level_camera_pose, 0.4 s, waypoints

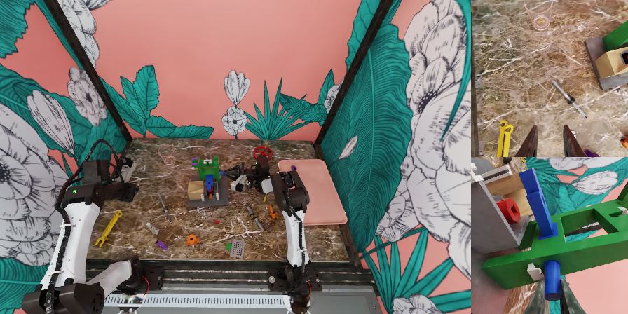R -31 811 555, -100 5 9, -2 -96 28, 16. L -380 688 395, 11 82 57, 98 0 -19, 28. Camera 910, 1 78 63, 100 -2 0
R492703389400505509498404528016 L405672349511582557598500481028

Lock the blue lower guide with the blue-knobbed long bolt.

R492700389401509505496422563000
